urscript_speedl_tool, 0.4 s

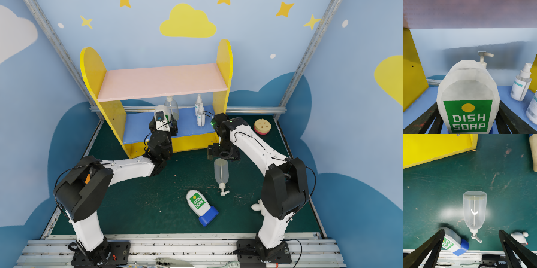R 105 663 393, -3 100 9, 100 3 -1, 92. L -163 541 533, -18 -9 98, 98 -1 18, 71. Camera 800, 1 78 63, 100 -2 0

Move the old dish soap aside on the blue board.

speedl(in_tool([-0.001, 0.000, 0.000, 0.00, 0.00, 0.01]), a=5) # right
rq_move(0) # right
speedl(in_tool([0.000, 0.000, 0.000, 0.00, 0.00, 0.00]), a=5) # left
rq_move(173) # left
